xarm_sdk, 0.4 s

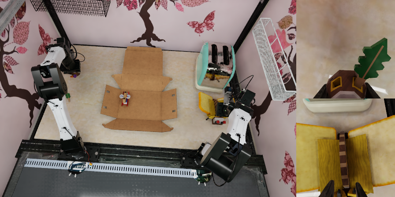R 248 -406 102, 53 0 -85, -1 -100 -1, 30. L 465 435 58, 20 5 -98, 24 -97 0, 48. Camera -184 -35 915, 50 1 -87, 6 -100 2
right.set_servo_cartesian([247.7, -406.5, 102.3, -179.4, -31.8, -1.1])
right.set_gripper_position(279)
left.set_servo_cartesian([465.4, 434.7, 58.0, -179.8, -11.8, 13.7])
left.set_gripper_position(447)

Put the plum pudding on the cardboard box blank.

right.set_servo_cartesian([247.6, -406.7, 102.2, -179.4, -31.7, -1.1])
right.set_gripper_position(284)
left.set_servo_cartesian([469.2, 438.6, 79.9, -179.9, -14.6, 14.2])
left.set_gripper_position(384)
